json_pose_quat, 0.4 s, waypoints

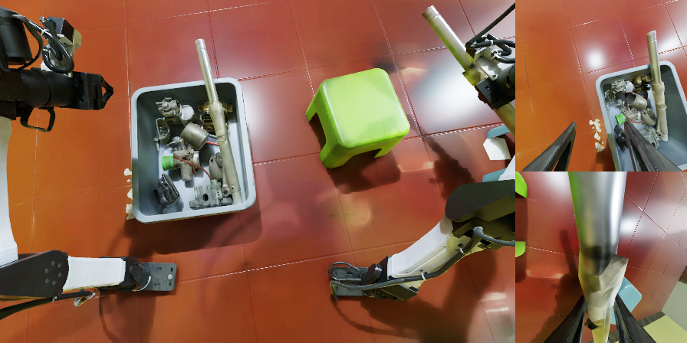R 436 -538 233, 32 -32 -89, 46 -77 44, 33. L 391 333 299, 53 -4 -85, -9 -100 -1, 63. Camera 90 -24 784, 26 2 -97, 2 -100 -2
{"right": {"position": [0.436, -0.538, 0.233], "rotation": [0.205, 0.934, 0.272, 0.112], "gripper": 0.033}, "left": {"position": [0.391, 0.333, 0.299], "rotation": [0.009, 0.960, -0.043, 0.278], "gripper": 0.063}}

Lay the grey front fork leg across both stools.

{"right": {"position": [0.448, -0.532, 0.222], "rotation": [0.213, 0.822, 0.510, 0.134], "gripper": 0.000}, "left": {"rotation": [0.008, 0.960, -0.042, 0.278], "gripper": 0.064}}
